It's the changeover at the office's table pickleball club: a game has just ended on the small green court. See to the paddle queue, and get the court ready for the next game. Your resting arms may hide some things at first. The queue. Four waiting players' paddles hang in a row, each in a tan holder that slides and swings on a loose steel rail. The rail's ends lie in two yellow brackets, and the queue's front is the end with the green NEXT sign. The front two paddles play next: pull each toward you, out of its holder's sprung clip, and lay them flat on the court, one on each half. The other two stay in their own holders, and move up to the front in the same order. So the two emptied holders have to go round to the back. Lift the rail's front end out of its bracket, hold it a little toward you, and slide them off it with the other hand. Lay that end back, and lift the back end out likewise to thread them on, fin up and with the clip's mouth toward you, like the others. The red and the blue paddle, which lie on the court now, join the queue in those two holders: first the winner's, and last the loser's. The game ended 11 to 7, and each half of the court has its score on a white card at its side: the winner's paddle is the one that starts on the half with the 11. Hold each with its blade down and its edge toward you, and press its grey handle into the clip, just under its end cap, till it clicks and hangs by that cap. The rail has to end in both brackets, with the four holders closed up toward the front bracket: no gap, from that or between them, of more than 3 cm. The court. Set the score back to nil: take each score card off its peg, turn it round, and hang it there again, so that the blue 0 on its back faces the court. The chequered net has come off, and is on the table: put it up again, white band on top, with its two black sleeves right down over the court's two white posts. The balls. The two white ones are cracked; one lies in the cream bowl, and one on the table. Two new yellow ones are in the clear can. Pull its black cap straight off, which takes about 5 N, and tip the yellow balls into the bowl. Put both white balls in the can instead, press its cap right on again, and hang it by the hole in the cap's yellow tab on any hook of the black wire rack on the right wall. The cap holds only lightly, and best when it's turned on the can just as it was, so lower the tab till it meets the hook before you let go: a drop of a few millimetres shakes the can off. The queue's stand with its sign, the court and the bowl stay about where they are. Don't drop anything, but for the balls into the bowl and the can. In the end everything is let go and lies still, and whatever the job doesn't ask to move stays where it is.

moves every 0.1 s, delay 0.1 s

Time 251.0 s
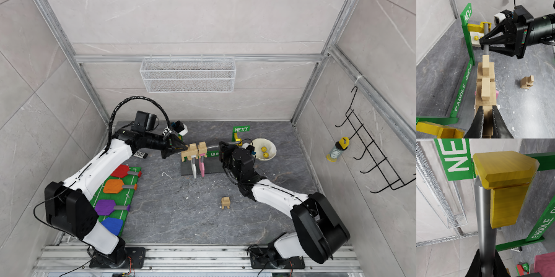C549 R512666385461517590501598482012 L479656371583552522526498403010

L501499501
L501499501
L501499501
hold
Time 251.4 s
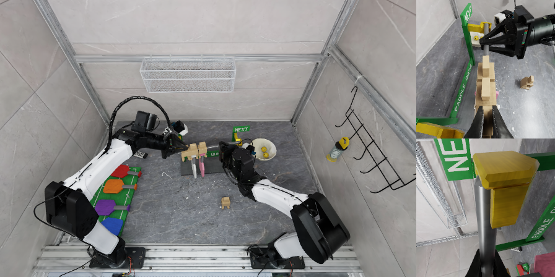C549 R512666385461517590501598482012 L479656372583552522526498404010

hold
hold
hold
hold
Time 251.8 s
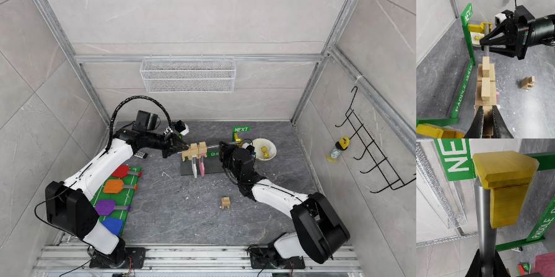C549 R512665385461517591501598482012 L480655372582553522527499404010

hold
hold
L499500500500500500523
L499500500500500500523
L499500500500500500518
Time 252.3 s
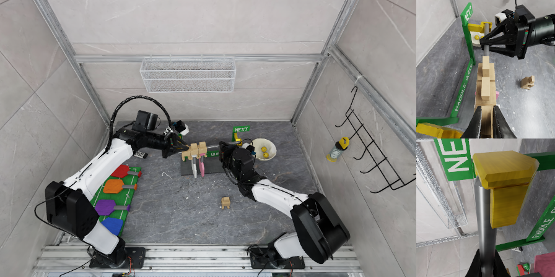C549 R512665385461517591501598482012 L480656372582553522527499404014

hold
hold
hold
L488489492
L475478482501501499500
